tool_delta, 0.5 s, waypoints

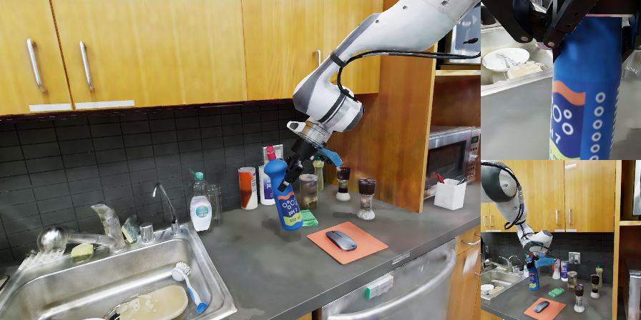R 109 248 711, -59 81 -3, 2 5 100, 53. Camera 441, -2 21 98, 100 8 0

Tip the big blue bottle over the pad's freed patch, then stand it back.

R524573548483527512460
